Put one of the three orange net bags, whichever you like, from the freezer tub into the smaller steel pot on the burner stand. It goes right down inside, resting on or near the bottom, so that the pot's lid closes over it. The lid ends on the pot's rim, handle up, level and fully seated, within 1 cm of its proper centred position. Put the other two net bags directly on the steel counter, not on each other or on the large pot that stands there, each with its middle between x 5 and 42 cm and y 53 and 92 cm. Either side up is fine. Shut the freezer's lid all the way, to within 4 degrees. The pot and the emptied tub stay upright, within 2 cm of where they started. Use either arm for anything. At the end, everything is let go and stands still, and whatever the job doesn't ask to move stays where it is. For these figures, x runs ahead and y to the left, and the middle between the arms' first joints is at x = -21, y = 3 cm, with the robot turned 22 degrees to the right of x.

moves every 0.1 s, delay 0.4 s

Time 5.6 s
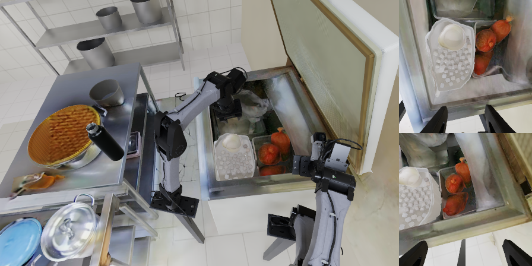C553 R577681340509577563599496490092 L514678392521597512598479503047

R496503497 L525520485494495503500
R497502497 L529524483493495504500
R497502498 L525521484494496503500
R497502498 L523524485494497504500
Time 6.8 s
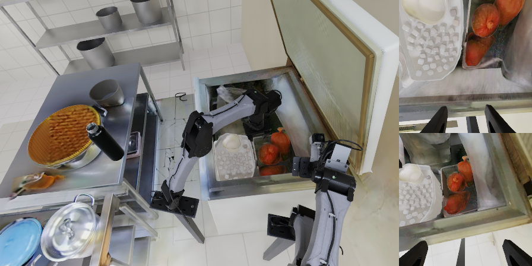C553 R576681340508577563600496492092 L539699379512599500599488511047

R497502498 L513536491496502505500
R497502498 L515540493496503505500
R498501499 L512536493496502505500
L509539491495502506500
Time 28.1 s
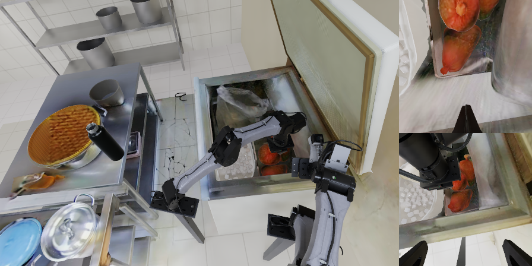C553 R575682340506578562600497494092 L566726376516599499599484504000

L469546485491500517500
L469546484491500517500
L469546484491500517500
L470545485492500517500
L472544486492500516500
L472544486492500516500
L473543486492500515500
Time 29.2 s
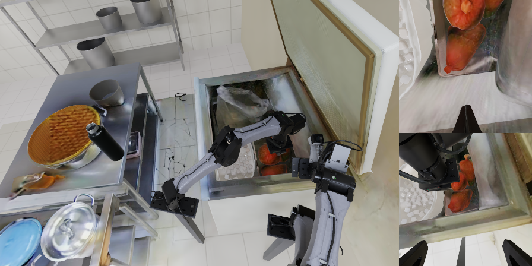C553 R575682340506578562600497494092 L565727375513599498599487503000

L475540487493500514500
L475540487493500514500
L475540487493500514500
L475540487493500514500
L475540488493500514500
L478536489494500513500
L483526491495500510500
L488515493497500506500
L491509495498500504500
L492508495498500504500
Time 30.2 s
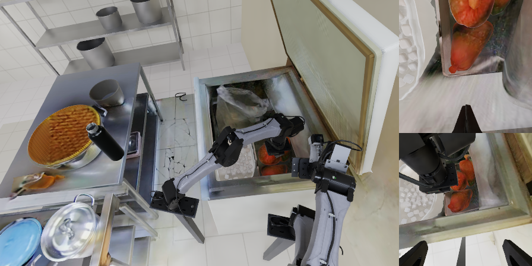C553 R575682340506578562600497494092 L561733373506600495600494504000

L497503498
L499502498
L499502498
L499502498
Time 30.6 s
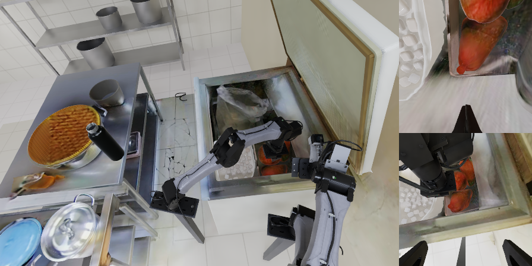C553 R575682340506578562600497494092 L558736372502600493600499504000

L499501499
L499501499
L498502498
L497503498
L497504498
L497504498
L496516495500499497540
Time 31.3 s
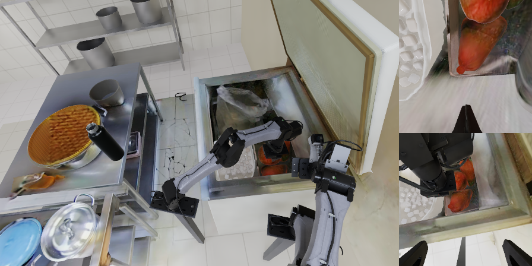C553 R575682340506578562600497494092 L559736372502600493600498504000

L495529492502499491540
L499535490504498484530
L521523498509498473507
L539515504512497466500
L544514505512497464500
L543516505509497469500
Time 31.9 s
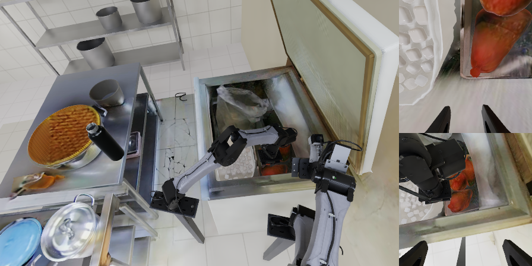C553 R575682340506578562600497494092 L547750367494599489600507504043

L542515503507498474500
L537506503505498480500
L529510501503498486500
L520516497501499491500
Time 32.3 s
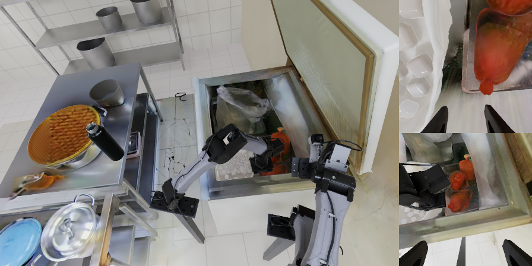C553 R575682340506578562600497494092 L548761367514599497599486505046

L514522494499499494500
L510521493498500496500
L511517493498500496500
L514512495499500495500
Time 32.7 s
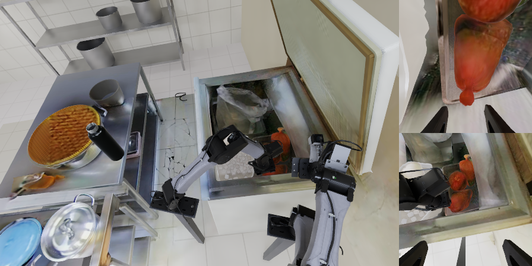C553 R575682340506578562600497494092 L555762369527596503596472505046

L514512496499500495500
L513514495499500495500
L512515495499499496500
L510517494498499497500
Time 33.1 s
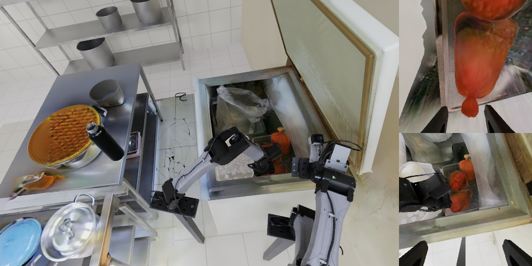C553 R575682340506578562600497494092 L554767368527596503596473506046

L509515495498499497500
L507513495498499498500
L506509495
L506507495
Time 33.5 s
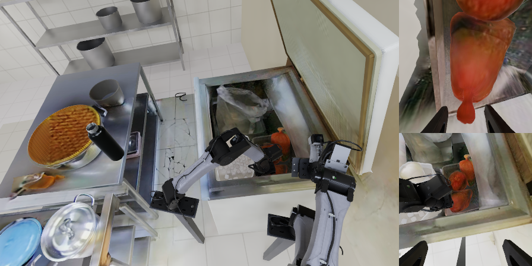C553 R575682340506578562600497494092 L556769369529596503596471505046

L506507495
L506507495
L506507495
L506507495
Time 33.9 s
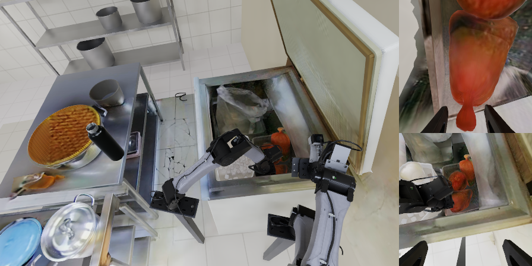C553 R575682340506578562600497494092 L556771368529596503596471505046

L506507495
L506506496
L505503497
L503501498
L503500499
L502500499
L503500499
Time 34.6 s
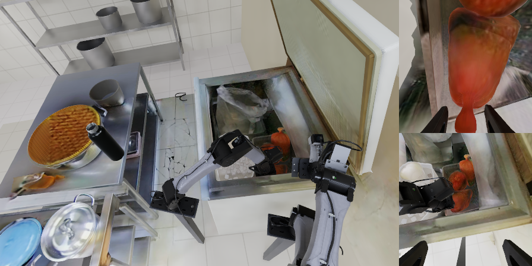C553 R575682340506578562600497494092 L557772368529596503595470506046

L503500499
L502500500
L502500499
L503500499
L503500499
L502500499
L502500499
L504504498
L505509497
L505508497
L503506498
L501503499
L501502500
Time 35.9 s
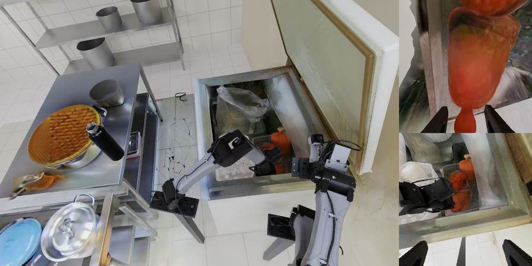C553 R575682340506578562600497494092 L557773368530595503595470507046

L501502500500500499460
L500502500500500499460
L500502500500500499476
L500501500500500500483
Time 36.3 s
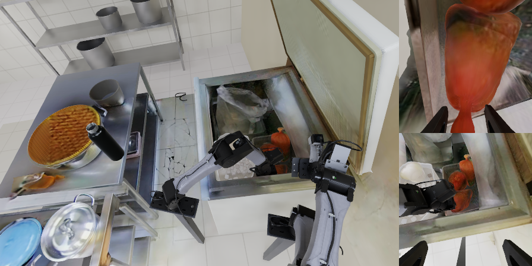C553 R575682340506578562600497494092 L558774367530595502595470506046

L499501500500500500484
L500501500500500500484
L500501500500500500484
hold
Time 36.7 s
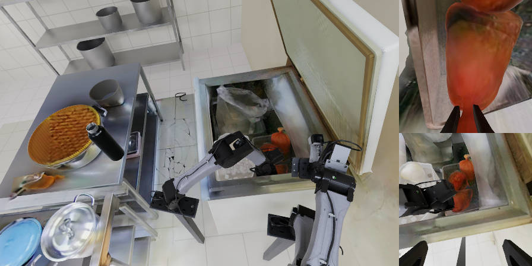C553 R575682340506578562600497494092 L558774367531595502595469506017

hold
L503495503499501504490
L507488505497501507490
L510483507496501511490
L508479507496501513490
L506476506495501514490
L504474506495501515490
L502473506496502516490
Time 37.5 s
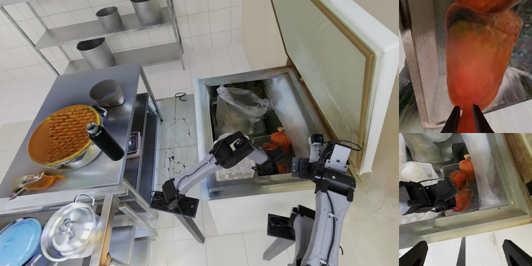C553 R575682340506578562600497494092 L562773368527596501596473507017

L501471506496502516490
L495476503497502513490
L488480501499502510490
L485483501500503508490
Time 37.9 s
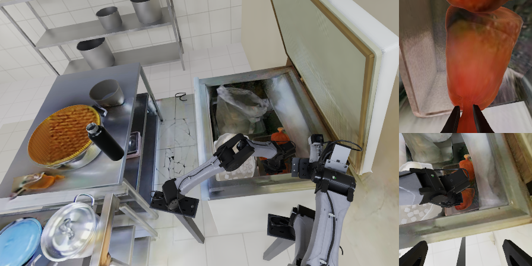C553 R575682340506578562600497494092 L568768370516599496598485508017

L487482502500503507490
L487483502500502507490
L488483502500502507490
L488483502500502506490
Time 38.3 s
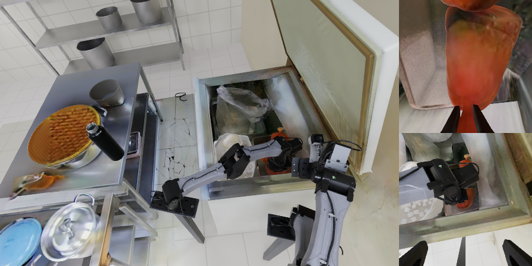C553 R575682340506578562600497494092 L570767371512599494599489508017

L488483502500502506490
L488476503500502507490
L487469503500501507490
L487461504500501508490
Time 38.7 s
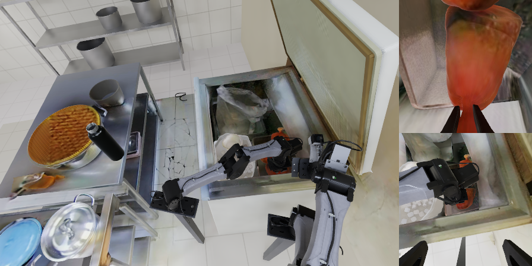C553 R575682340506578562600497494092 L570767371511599494599489507017

L485454504500501506490
L486455504500501506490
L487455504501500505490
L488456505501500505490
L489456505501500505490
L489456505501500504490
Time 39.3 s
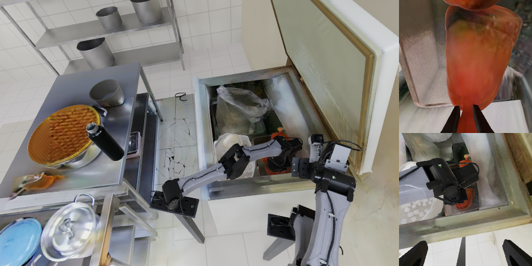C553 R575682340506578562600497494092 L569766370510599493599491506017

L489456505501500504490
L489456505501500504490
L489456505501500504490
L489456505501499504490
L490457505501499504490
L494459505
L499461506
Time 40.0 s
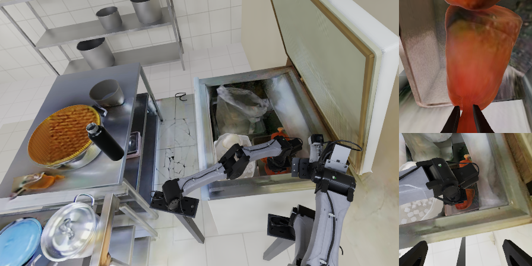C553 R575682340506578562600497494092 L568766370509599493600492505017

L502462506
L502463507
L502462507
L504464507502499498490
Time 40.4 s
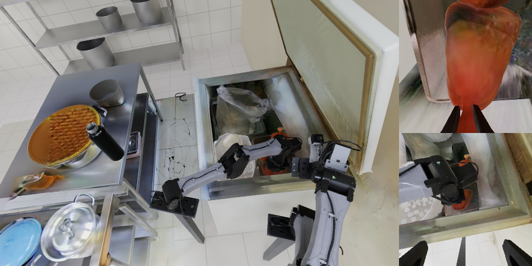C553 R575682340506578562600497494092 L565765370504600492600496505017

L507465508503499496490
L509466508503500495490
L510466508503500495490
L510466508503500495490
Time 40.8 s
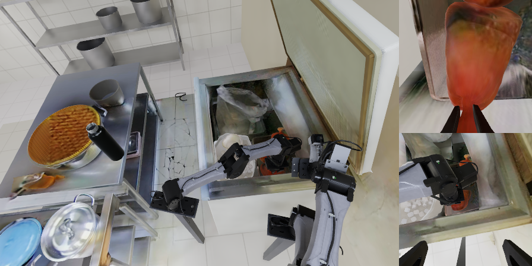C553 R575682340506578562600497494092 L563764369502600491600499505017

L510466508503499495490
L510466508503499495490
L511468508503499495490
L514469508504500494490
L515469508504500493490
L515469508504500493490
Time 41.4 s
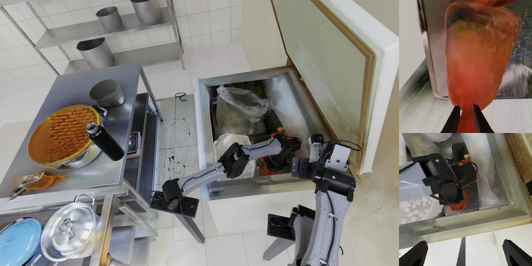C553 R575682340506578562600497494092 L562763369499600490600501506017

L515469508504500493490
L500500500500500500490
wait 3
L500491500501500499490
L500483499501500497490
L499475499502501496490
L500467499503500494490
L502464501503499495490
